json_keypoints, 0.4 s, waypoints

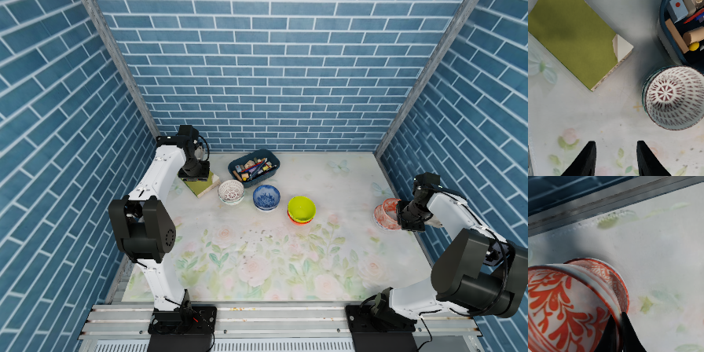R 282 -457 109, 15 -21 -97, -96 19 -19, 7. L 439 299 178, 29 0 -96, -1 -100 0, 38. Camera -55 63 796, 63 -1 -77, -1 -100 1
{"right": {"points": [264.3, -431.5, 225.2, 294.8, -459.6, 111.8, 269.1, -454.5, 106.7]}, "left": {"points": [404.4, 299.7, 293.3, 438.7, 270.3, 178.4, 439.4, 328.3, 178.4]}}

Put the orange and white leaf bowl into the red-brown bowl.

{"right": {"points": [263.9, -429.6, 214.3, 293.9, -454.6, 100.4, 274.7, -451.1, 96.3]}, "left": {"points": [404.8, 300.0, 292.8, 438.7, 270.0, 177.9, 439.6, 328.1, 177.7]}}
